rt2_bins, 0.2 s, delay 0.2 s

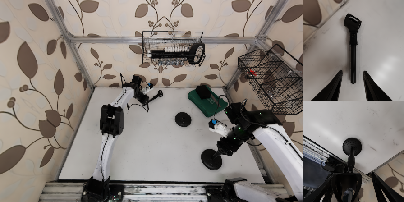R 172 -283 190, -1 -2 -100, 64 -77 1, 79. L 570 110 53, 32 -42 -85, -78 -63 2, 48. Camera -55 62 802, 63 1 -77, 1 -100 0

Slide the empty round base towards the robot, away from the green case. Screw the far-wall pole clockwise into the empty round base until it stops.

0 128 128 128 128 128 128 39 128 128 127 128 128 128 124
